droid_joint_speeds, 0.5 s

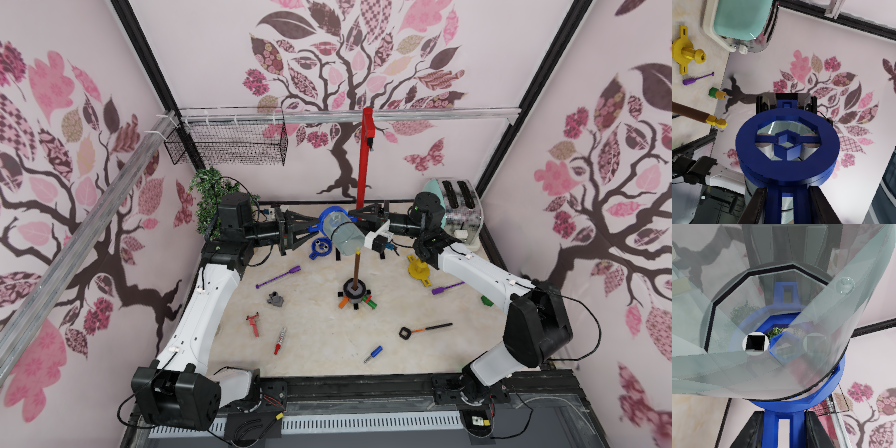R joints 27 92 69 23 -53 -71, 343 11 359, 20 98 1, 30 -7 95, 24. L joints -8 72 72 -22 64 -85, 301 112 379, 29 -94 -17, 29 -8 95, 24. Camera -127 63 894, 65 -1 -76, -3 -100 -1

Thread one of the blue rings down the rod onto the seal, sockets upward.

[0.01, 0.01, 0.00, 0.00, 0.01, 0.00, 1.00, 0.01, -0.01, 0.00, -0.02, 0.01, 0.01, 0.59]
